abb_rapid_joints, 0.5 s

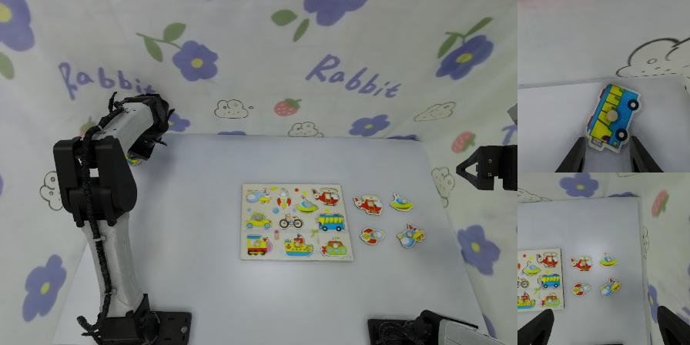R joints -13 77 98 -83 -6 -10, 277 -356 303, 47 -1 -88, -2 -100 0, 94. L joints 4 137 111 -60 -42 -81, 466 455 43, 0 67 -74, 100 -5 -4, 40. Camera 56 50 678, 48 1 -88, 3 -100 0
T_ROB_R: MoveAbsJ [-13.4,76.9,97.7,-83.1,-6.0,-10.4], vmax, fine, tool0;
T_ROB_R: g_MoveTo 93.9;
T_ROB_L: MoveAbsJ [3.7,137.3,111.3,-60.0,-42.2,-80.7], vmax, fine, tool0;
T_ROB_L: g_MoveTo 40.4;

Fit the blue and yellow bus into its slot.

T_ROB_R: g_MoveTo 93.7;
T_ROB_L: MoveAbsJ [4.6,139.4,114.5,-61.5,-45.2,-83.1], vmax, fine, tool0;
T_ROB_L: g_MoveTo 40.6;
